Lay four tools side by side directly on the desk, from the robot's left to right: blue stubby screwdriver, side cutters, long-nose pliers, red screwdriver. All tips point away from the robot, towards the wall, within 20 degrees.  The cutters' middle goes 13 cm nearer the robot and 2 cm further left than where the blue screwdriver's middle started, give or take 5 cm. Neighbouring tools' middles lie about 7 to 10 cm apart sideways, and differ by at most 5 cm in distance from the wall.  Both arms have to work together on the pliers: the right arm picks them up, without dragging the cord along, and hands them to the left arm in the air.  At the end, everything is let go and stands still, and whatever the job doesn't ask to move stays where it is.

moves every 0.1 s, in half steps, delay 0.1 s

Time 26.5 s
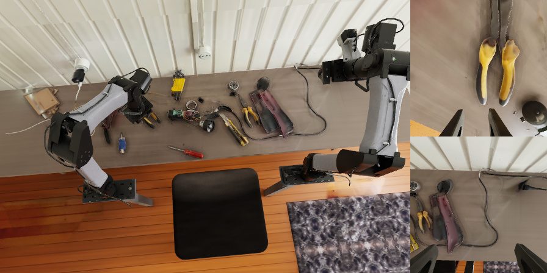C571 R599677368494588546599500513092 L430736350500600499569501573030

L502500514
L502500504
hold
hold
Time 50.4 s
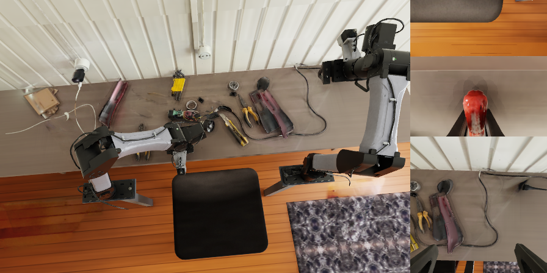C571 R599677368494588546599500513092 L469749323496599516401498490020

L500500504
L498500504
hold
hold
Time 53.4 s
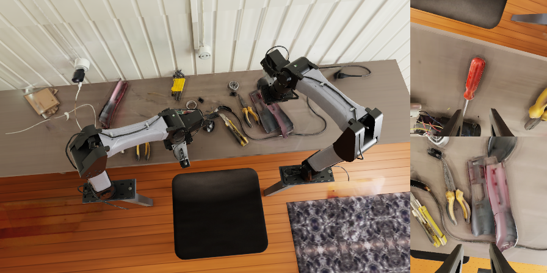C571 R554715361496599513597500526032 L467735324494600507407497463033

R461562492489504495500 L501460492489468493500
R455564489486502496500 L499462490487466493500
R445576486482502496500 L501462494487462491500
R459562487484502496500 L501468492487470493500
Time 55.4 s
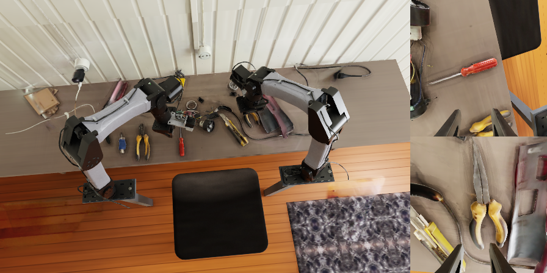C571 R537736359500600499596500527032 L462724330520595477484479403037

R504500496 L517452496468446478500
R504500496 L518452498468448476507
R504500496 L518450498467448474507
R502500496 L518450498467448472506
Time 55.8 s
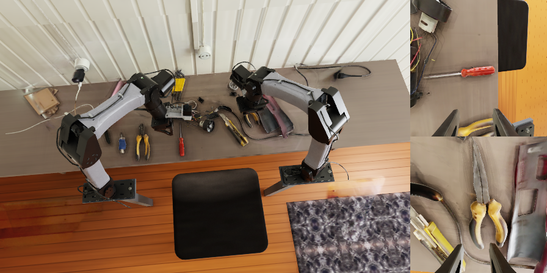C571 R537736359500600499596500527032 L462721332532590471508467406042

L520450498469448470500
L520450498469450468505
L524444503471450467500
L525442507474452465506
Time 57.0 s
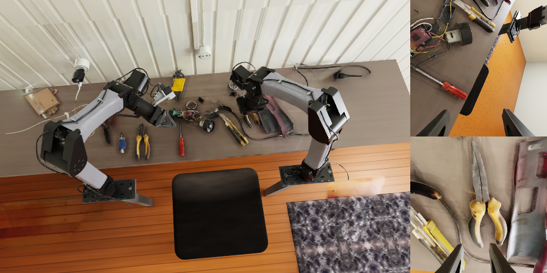C571 R537736358501600499596499528032 L463716336576561477546424454064

L527430525479460453505
L527428527479460451508
L527424529481462450506
L527422531483462450508
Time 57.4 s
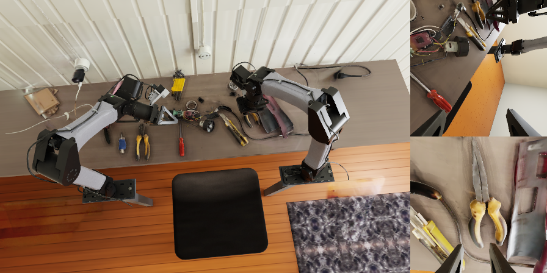C571 R537736358501600499596499528032 L465715338588547490544413477073

L525416533487466450506
L523416529497476457500
L521414526498478460506
L519416524498476460506
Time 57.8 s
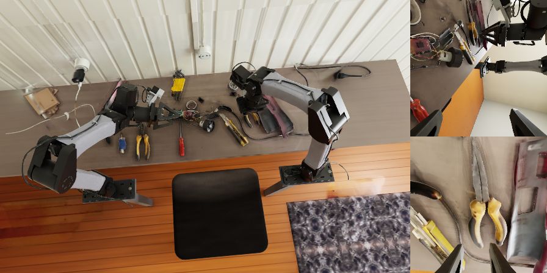C571 R537736358501600499596499528032 L466714342594533503533406497081

L516422516500480464500
L516424518502480466500
L518420520504478466500
L517428514507484471500
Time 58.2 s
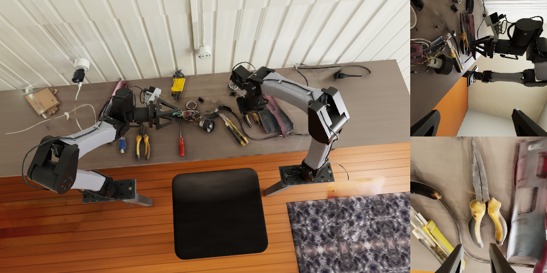C571 R537736358501600499596499528032 L467712345596523514522403508086

L515438508511492477500
L511442505514496483500
L512452501513500487500
L510460497511500489500
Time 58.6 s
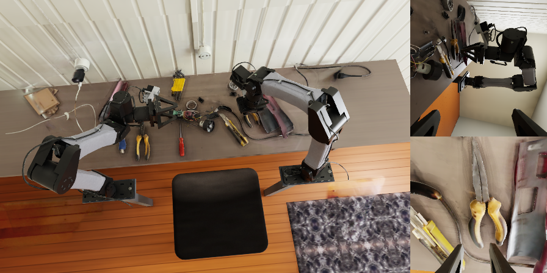C571 R537736358501600499596499528032 L467708346597516519515402510086

L511462495511502491500
L508466497511502493500
L504472498511502495500
L502476498509500495500
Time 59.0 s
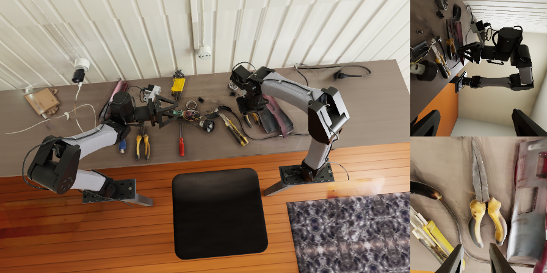C571 R537736358501600499596499528032 L468706346597514519512401509086

L502480498506500497500
L502488500
L500496500
hold
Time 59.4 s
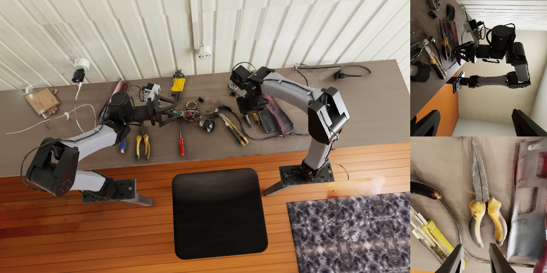C571 R537736358501600499596499528032 L469703346597511519510401505086

hold
R496520500500498500495
R492536499500498500495
R488546499
R490546499
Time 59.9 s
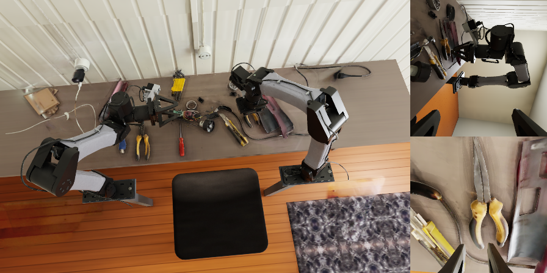C571 R537738358502600498596499528028 L469703346597511519510401505086

R494542499
R496536502
R498534502
R498532502
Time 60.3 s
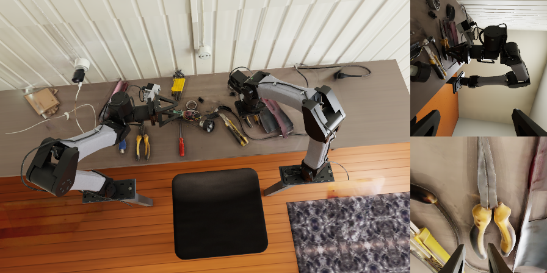C571 R537742357502600497596499529028 L469703346597511519510401505086

R500532500
R500532500
R500534500
R500528502
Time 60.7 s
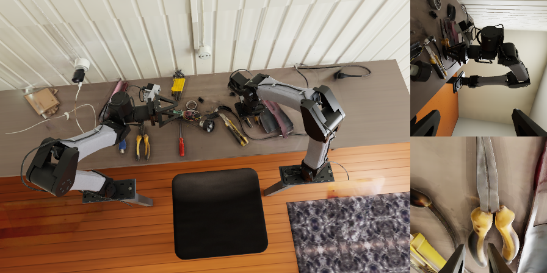C571 R537745357502600498596499529028 L469704346597512519511401506086

R498522502
R498516502
R498514502
R500514500
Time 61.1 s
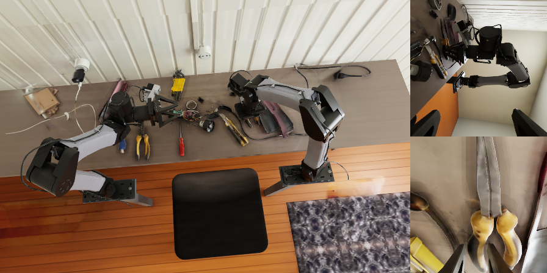C571 R537746357502600498596499529028 L469704346597512519511401506086

R500514500
R500512500
R498506502
R500504502
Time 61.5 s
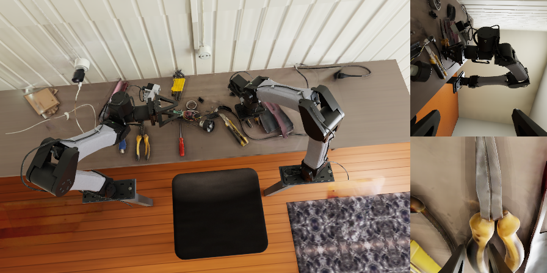C571 R537748356501600498596499529028 L469703346597512519511401506086

hold
hold
hold
hold
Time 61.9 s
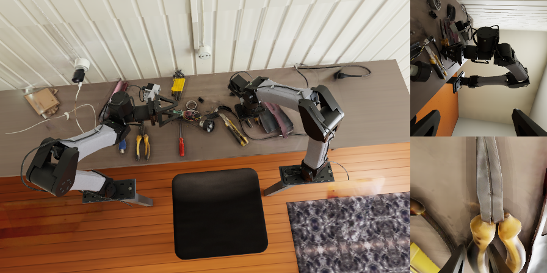C571 R537748357501600499596499529028 L469703346597512519511401506086

R500500500498500500472
R500498500498500500472
R500498500498498500479
R500498500498498500479
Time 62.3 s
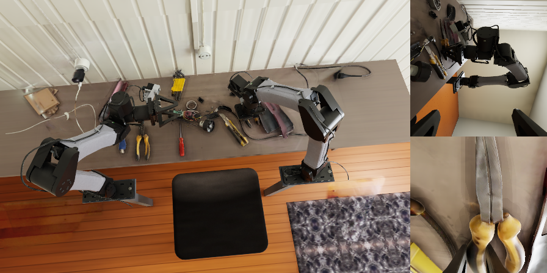C571 R537748357501600499596499528022 L469703346597512519511401506086

R500500500498498500479
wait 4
R493482491
R488464483
R488424483
R489388487502500504490
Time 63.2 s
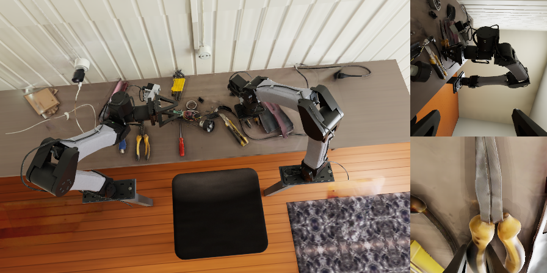C571 R536747356502600497596499529022 L469703346597512519511401506086

R477368491500504518490
R467362486497508530490
R458380477491510541490
R451400472489510547490
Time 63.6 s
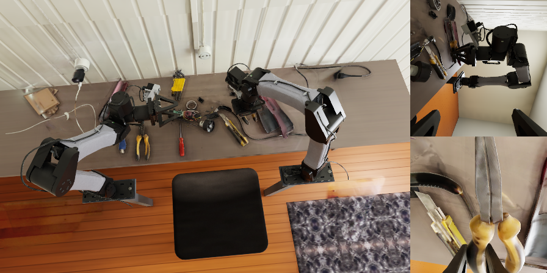C571 R531734355494600494595508530022 L469703346597512519511401506086

R445418470486510553490
R440424475486512557490
R433422483489514561490
R429424486491514565490
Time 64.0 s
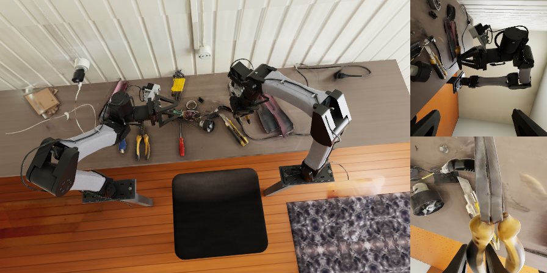C571 R524727350474595483592529525022 L469703346597512519511401506086

R427426488491514567490
R424424492492514570490
R422420494492514572490
R418414495494512576490
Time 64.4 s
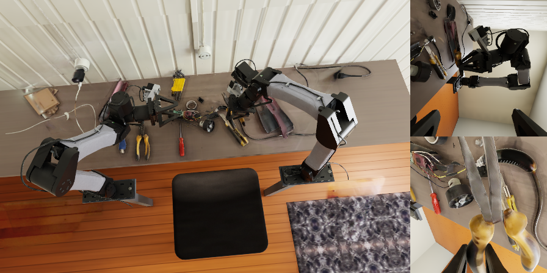C571 R516723346452585477584552514022 L469703346597512519511401506086

R416408497496512578490
R416402499496512578490
R415396501497510580490
R414388499497510580490
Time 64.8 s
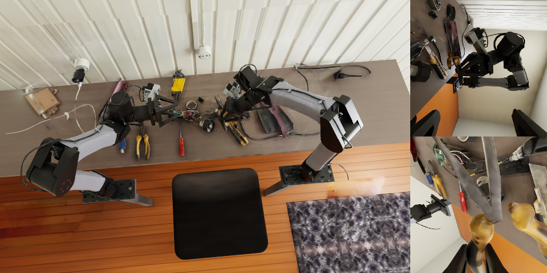C571 R508721344431568474570572501022 L469703346597512519511401506086

R414384497499508582490
R412376492501508585490
R413366488503506587490
R416360491505506587490
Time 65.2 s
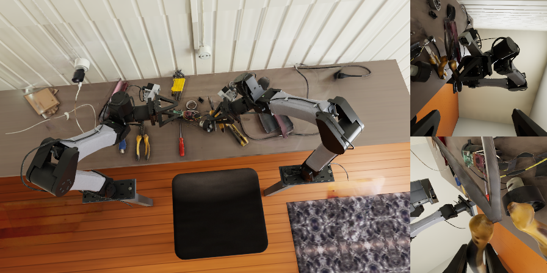C571 R499719342415546476550586488021 L469703346597512519511401506086

R436370497508502573490
R446382498509502567490
R454394495508502559490
R459402489508502557490
